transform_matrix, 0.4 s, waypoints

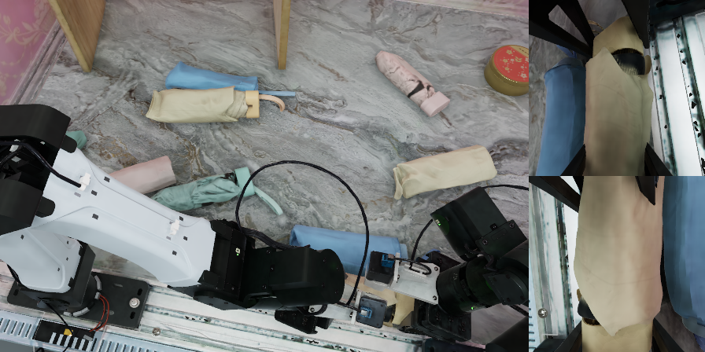R 63 -174 36, -10 36 -93, 99 -6 -13, 52. L 67 -71 42, 26 -61 -75, -93 6 -37, 41. Camera -120 4 706, 47 9 -88, 19 -98 1
right matrix: 0.104 0.990 -0.095 0.063 0.930 -0.063 0.363 -0.174 0.354 -0.126 -0.927 0.036; gripper: 0.052
left matrix: -0.274 -0.926 0.259 0.067 -0.787 0.061 -0.614 -0.071 0.553 -0.372 -0.745 0.042; gripper: 0.041

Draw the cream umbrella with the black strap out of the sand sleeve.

right matrix: 0.075 0.992 -0.101 0.079 0.931 -0.034 0.363 -0.189 0.357 -0.122 -0.926 0.104; gripper: 0.011
left matrix: -0.262 -0.925 0.274 0.083 -0.791 0.044 -0.610 -0.053 0.552 -0.376 -0.744 0.112; gripper: 0.000
